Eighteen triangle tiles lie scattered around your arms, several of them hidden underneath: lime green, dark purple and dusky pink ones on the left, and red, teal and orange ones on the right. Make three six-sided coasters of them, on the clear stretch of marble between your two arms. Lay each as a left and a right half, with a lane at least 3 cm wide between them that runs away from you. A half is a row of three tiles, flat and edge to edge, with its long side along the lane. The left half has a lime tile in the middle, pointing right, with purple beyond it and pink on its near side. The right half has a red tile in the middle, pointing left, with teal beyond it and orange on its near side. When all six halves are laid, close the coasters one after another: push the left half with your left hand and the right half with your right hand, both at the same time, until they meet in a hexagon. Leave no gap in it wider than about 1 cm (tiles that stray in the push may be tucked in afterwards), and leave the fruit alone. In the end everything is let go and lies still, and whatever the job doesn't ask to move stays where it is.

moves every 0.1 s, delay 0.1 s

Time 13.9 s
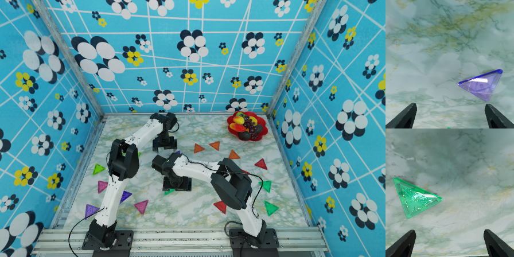C551 R484721326504600497600496497084 L458719381498600495599503513084

R521494498502503503500 L467484505505496498500
R522495498502503503500 L465485506505497498500
R531498494501504502500 L458487503504496499500
R524497496501503501500 L467487503504497499500
R522497496501503502500 L465488504505497499500
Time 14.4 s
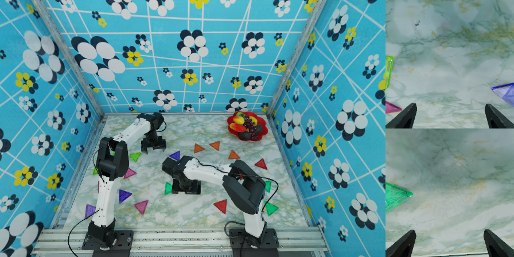C551 R494720323503600497600497493084 L443719381499600494598503521084

R523498495501503502500 L464490504505497499500
R531500492501504501500 L458492503504497499500
R524498495501503501500 L467490504505498499500
R523498495 L464492504505497499500
R525500495501503501500 L464493502505497500500
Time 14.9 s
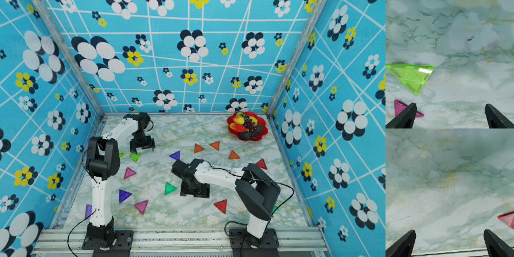C551 R502720320502600498600498490084 L429721382499600495596502527084

R532501492501503501500 L459495502504497500500
R525500495 L468493503504498500500
R524500495501502501500 L465493503505497500500
R525501494 L463493502504497500500
R532502491500502500500 L457494501504497500500
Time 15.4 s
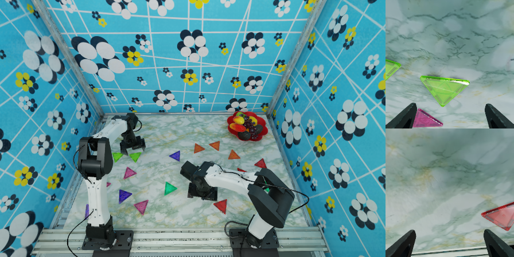C551 R511720318500600499599499486084 L416723382500600495594502533084

R525500493 L466491502504498500500
R527501492 L464492501504497500500
R530503490499501499500 L467492500503497500500
R534504488 L468492500503497501500
R530505489499501499500 L469494500502496501500
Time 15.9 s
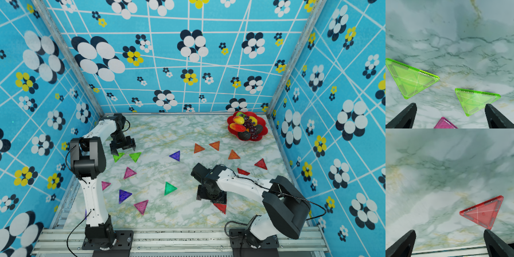C551 R522721315500600499598500482084 L402723383500600496592501539084

R525507490 L473496501502496501500
R522509491499500499500 L478497502503496501500
R518508493 L482498502502497501500
R514506495 L486498502
R509507497500500500500 L489501502
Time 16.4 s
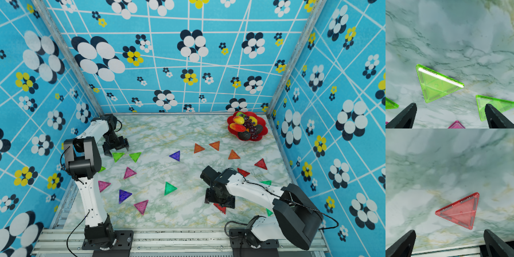C551 R529723312501600498598499481084 L395723382501600497589501545084

R506509498 L491504503502499501500
R506511498 L492506502502498501500
R505511499500501500500 L492508502
R505511499 L492510499500497500500
R505509499 L493510497
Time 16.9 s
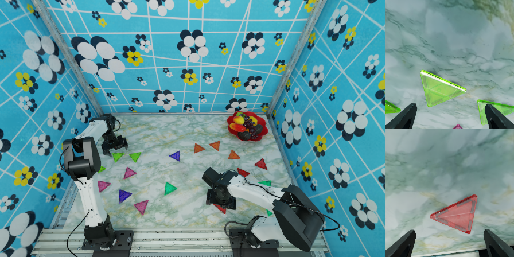C551 R530725311500600499598500480084 L393724384500600499589500546084

R505507499 L494509495
R505506498 L496506496
R506506497 L496504496
R506506497 L497504496
R506506497 L497504496
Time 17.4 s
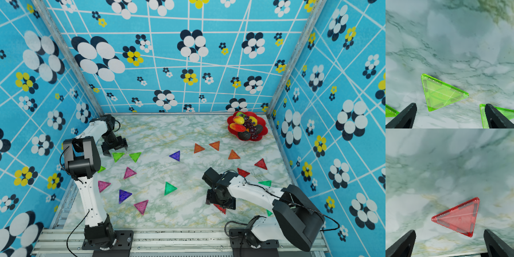C551 R530726312500600500598500480084 L393725384500600499589500546084

R505504497 L497504496
R503503498 L498502497
R502501499
hold
hold
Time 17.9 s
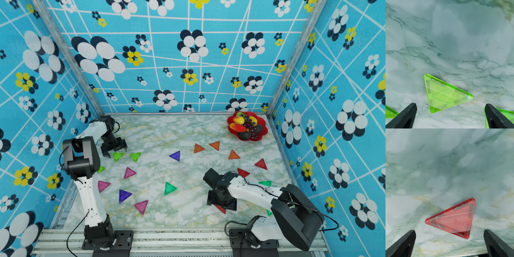C551 R531727311501600499598499480084 L392726383501600498588501548084

hold
hold
R499502502500500500492 L500502500501500501492
R499505503500501500492 L499504500501500501492
R499506504500501500495 L499504500501501501495
R499507503 L499503503
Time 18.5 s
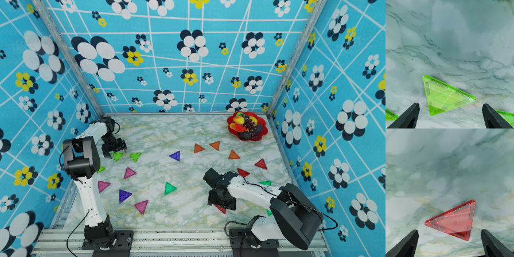C551 R531728311501600498598498479077 L392728382501600497588501548077

R498507502 L499504503
R498506502 L499504502
R498505501 L499504501
R498503501 L499502502
R499502501 L499501502
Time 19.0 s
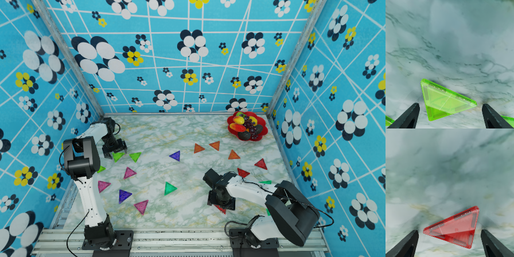C551 R531730312501600498598499479077 L392729383500600499588500548077

hold
hold
hold
hold
hold
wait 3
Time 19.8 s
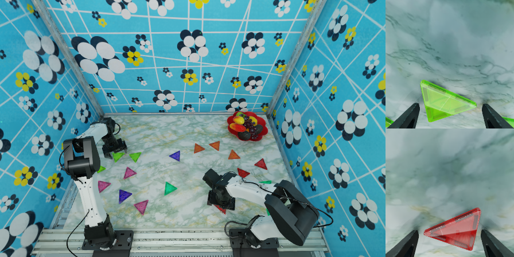C551 R531730312501600499598499479077 L392729383500600499588500548077

hold
hold
hold
R500500500500500500473 L500499501500500500473
R500499500500500500473 L500499501500500500473
R500499500500500500485 L500499501500499500486
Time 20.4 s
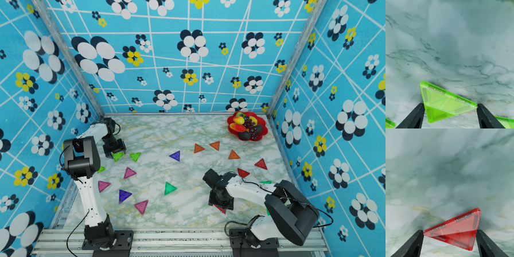C551 R531730312501600499598499479062 L392730383500600498588500547062

R500499500500500500489 L499498501500499500489
R500489500500500500489 L499489501500499500489
R500480500500500500489 L500480500500500500489
R491472502 L503469499500502500490
R481467506502498502490 L506463496499503500490
